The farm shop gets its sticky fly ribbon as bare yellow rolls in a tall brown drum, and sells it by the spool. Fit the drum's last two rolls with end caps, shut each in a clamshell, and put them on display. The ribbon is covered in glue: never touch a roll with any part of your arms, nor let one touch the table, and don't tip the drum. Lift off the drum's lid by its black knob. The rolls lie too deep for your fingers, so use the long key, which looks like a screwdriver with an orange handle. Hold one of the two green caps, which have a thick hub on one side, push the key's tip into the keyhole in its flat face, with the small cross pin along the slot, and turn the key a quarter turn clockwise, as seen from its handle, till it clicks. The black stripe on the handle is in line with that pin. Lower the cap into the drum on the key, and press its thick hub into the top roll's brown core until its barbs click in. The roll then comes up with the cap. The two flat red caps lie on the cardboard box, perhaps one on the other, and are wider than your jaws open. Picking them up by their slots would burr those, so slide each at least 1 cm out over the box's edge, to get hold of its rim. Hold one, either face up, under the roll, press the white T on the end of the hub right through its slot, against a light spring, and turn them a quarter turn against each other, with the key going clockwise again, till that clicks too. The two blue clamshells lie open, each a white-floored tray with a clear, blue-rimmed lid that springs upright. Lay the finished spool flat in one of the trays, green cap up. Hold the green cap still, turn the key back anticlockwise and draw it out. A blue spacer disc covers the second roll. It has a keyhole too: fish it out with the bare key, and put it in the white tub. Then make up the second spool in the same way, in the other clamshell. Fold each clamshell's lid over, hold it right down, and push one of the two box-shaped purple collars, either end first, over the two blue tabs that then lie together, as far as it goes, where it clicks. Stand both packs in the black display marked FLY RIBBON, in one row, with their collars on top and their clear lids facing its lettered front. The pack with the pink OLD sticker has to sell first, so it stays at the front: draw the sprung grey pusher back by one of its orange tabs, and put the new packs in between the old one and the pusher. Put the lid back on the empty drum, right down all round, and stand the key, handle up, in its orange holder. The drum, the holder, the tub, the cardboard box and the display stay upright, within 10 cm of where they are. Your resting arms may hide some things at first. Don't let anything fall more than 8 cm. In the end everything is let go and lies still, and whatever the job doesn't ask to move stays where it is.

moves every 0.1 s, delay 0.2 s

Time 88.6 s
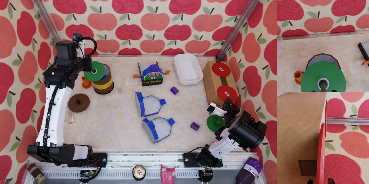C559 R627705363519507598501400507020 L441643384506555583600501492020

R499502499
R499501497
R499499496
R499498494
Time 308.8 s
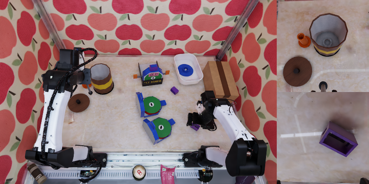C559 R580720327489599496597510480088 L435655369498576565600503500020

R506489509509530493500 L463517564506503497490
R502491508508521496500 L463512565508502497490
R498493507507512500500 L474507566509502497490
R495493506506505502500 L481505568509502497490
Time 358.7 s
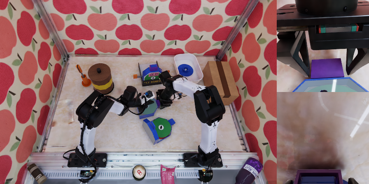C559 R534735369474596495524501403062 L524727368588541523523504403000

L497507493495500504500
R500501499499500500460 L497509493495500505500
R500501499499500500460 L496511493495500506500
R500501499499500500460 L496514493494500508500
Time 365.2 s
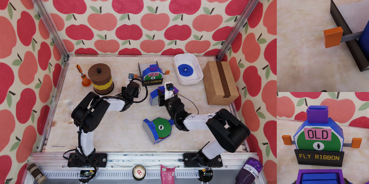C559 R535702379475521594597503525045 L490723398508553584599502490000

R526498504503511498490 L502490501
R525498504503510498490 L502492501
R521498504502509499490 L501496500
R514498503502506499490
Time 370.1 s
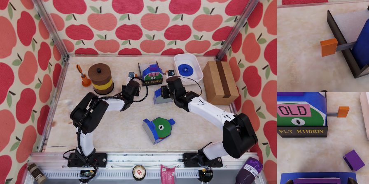C559 R542702381489567573599500515061 L492719399510550586599500489000

hold
hold
R500500500500500500460
R500500500500500500460
R501500500500500500460
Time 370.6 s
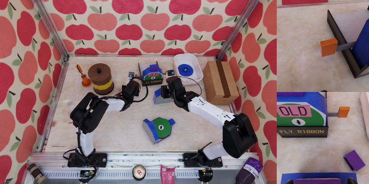C559 R542702381488567573599501515052 L492719399510550586599500489000

R501500500500500500460
R501500500500500500460
hold
hold
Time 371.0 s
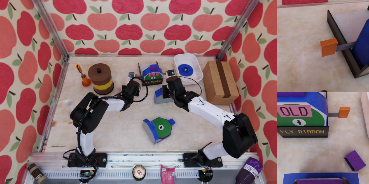C559 R542702381488567573599501515045 L492719399510550586599500489000

R501501500
R501502499499500499490 L501500500
R502499498 L503502505
R503495496498500498490 L505504509
R504483495497500498490 L511512521
R504472494497500498490 L516520532
R504473496 L514522528
R502460499 L508520525
R502449500504500501490 L503512527
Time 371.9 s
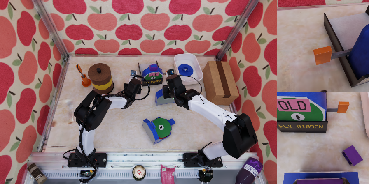C559 R543701379490572569599498516045 L495721403510550586599500488000

R500444502505500502490 L503507530500500500500
R499437504507499503490 L500508529
R500437502507499503490 L497511526
R500442501507499503490 L496513523
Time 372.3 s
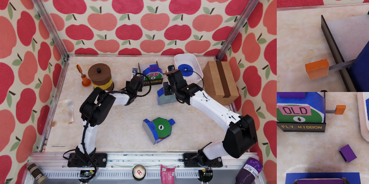C559 R543692379491574567599497516045 L497723410511549586599499488000

R505444510507498504490 L495514525498500502500
R510448518508497504490 L495514527498500502500
R510458518507497504490 L493511527
R512471525507497503490 L490507529
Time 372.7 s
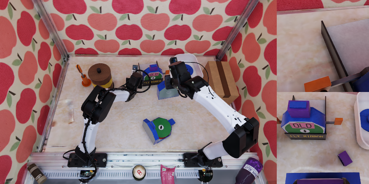C559 R543679381489572568599500517045 L498724415512551585599499487000

R512481529505495503490 L489506529
R516483536506495503490 L488506531501497501500
R520480540507496503490 L488506533501497501500
R519477540508496504490 L488506532501497501500
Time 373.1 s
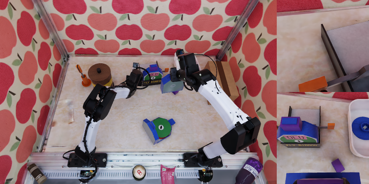C559 R550674388487572568599502516045 L497725420513552585599499486000

R518475541509496504490 L488506532501497501500
R510475530509496503490 L489505526
R507477531509496503490 L489505525502498500500
R507477535510496503490 L489505526502497500500
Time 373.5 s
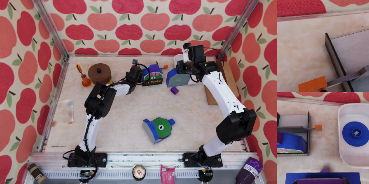C559 R559675399488573567599504514045 L497725426512552584599500486000

R508476541510497503490 L488504528503497500500
R507478547511498503490 L489504526503497500500
R500478549511499502490 L489504523503497499500
R493477545511498502490 L489503520503497499500
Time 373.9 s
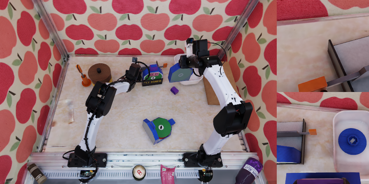C559 R564675409486572568599505514045 L496725430512553584599500486000

R489476546512498502490 L490503518503497499500
R490477545511498502490 L490503517503497499500
R490477543511499502490 L490503517503496500500
R485479541511499502490 L490503516503496500500
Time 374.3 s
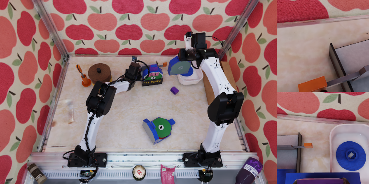C559 R564676423486571570599506513045 L496725432512552584599499486000

R481482538510500501490 L490503516503497500500
R470485525508500501490 L490503515504497500500
R460488512507500501490 L490502513503497500500
R451492499505500501490 L491502509502497500500
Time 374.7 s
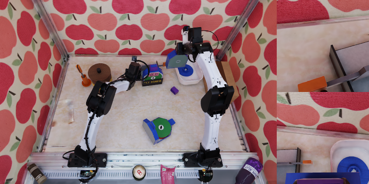C559 R562677436487568572599505513045 L496725433512552585599499486000

R448492496504500502490 L493501506
R464488500506501502490 L494500503
R468490503506502504490 L495499502
R468489504507502505490 L495499501
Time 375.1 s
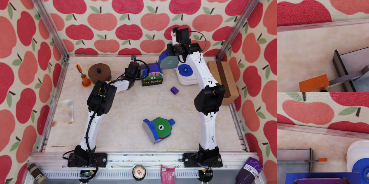C559 R547681435485570570599505516045 L495726435511551586599499487000

R474485506507502505490 L496499501
R470486506507501508490 L496499501
R468484505508500511490 L497498500
R469482504508500513490 L497498500
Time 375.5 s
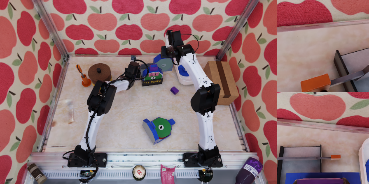C559 R540685434485572568599507514045 L494726436511550586599499488000

R473481506509499512490 L498498500
R475481505509499512490 L498499500
R477479505509499512490 L498499500
R478478504509499512490
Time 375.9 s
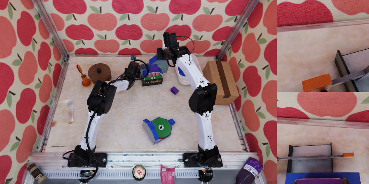C559 R535688433481572567598514513045 L494726436510550586599499488000

R478473504510498512490
R478473503510498511490
R478476498508497510490
R478479496506497509490
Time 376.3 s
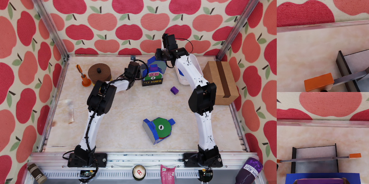C559 R533690434479570568598518511045 L494726436510550586599500489000

R478481494505496509490
R478481495505496508490
R478481494505496508490
R478481494504496508490
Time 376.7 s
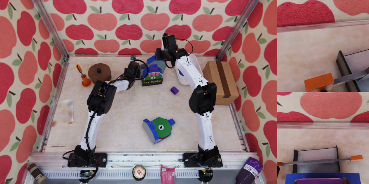C559 R533690434478569569597520511045 L494726436510550586599500489000

R478481494504496508490
R479481494504496507490
R478481494504496507490
R480482494504495507490
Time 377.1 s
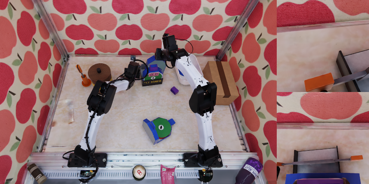C559 R533690434478569569597520510045 L494726436510550586599500489000

R484483495504496506490
R492485498503497504490
R502484504505500501490
R512480509506503499490
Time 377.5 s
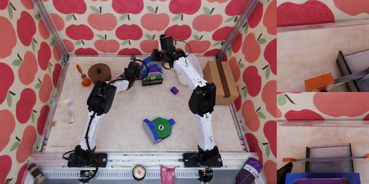C559 R525690431470568567595527515045 L494726436510550586599500489000

R512481509506503499490
R512481508506503499490
R511482508506503499490
R507484506505502499490
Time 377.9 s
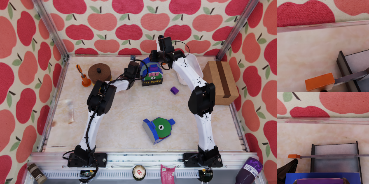C559 R524690431468568566595528516045 L493726436510550586599500489000

R503489504504501499490
R500496502
R498503500
R498506499
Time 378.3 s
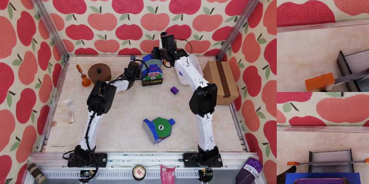C559 R527685433471564571595527515045 L493726436510550586599500489000

R498506499
R498506499
R498506499
R499506499
R499506499
R500506500
R500506501
R500506502500500500490
R499510502
R498514502
R499522501
R500527499
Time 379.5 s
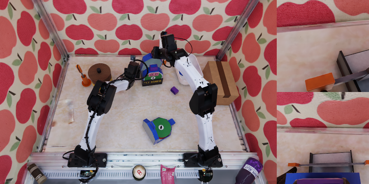C559 R526684433470563572595527516045 L493726436510550586599500489000

R500524498
R500514497
R505502500502499501490
R511496501
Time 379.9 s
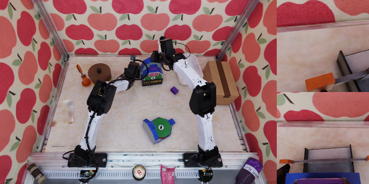C559 R527694433471566569595526515045 L493726436510550586599500489000

R515496500
R520496501
R518496501501500500490
R514498501
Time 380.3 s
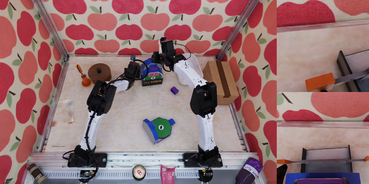C559 R528694433471565570595526516045 L493726436510550586599500489000

R509504499502501497490
R507509498502501496490
R506514497501502494490
R505517496500502492490
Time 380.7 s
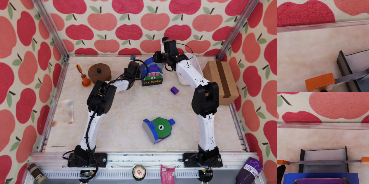C559 R530694434470564571595527517045 L493726436510550586599500489000

R502518494499503489490
R500519492498503486490
R498520492498503484490
R497520492497503484490
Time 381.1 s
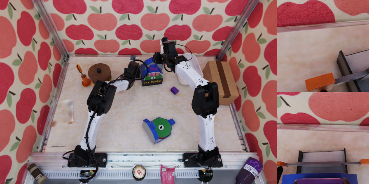C559 R530694434472562573596523517045 L493726436510550586599500489000

R497520493497503485490
R497520495497503487490
R499521498497503489490
R499523499496503491490
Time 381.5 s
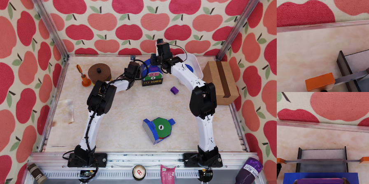C559 R526694431479563574598513517045 L493726436510550586599500489000

R498525499495503492490
R497527499495502493490
R497527498495502494490
R497527498495501495490
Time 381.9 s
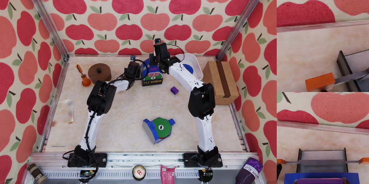C559 R524693431482563576598508516045 L493726436510550586599500489000

R497527499495501495490
R498527499494501495490
R499527499494501495490
R499526499494501496490
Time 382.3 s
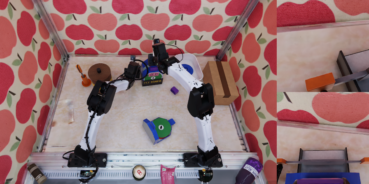C559 R523693431483563576598507516045 L493726436510550586599500489000

R499526499495501496490
R499525499495501496490
R499525499495501496490
R500523499495501496490
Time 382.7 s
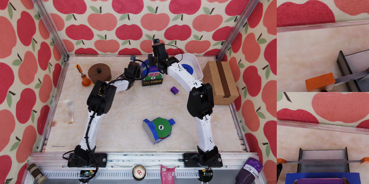C559 R523694431483563576598507516045 L493726436510550586599500489000

R501517498496500497490
R502513497496500498490
R502513496496500498490
R502513496496500498490
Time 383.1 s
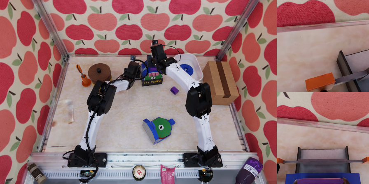C559 R522697431485564575599505516045 L493726436510550586599500489000

R502513496496500498490
R502512496496500498490
R502512496496500498490
R502512497496500498490
R502512496496500498490
R502511496497500498490
R502510496497500499490
R502510496497500499490
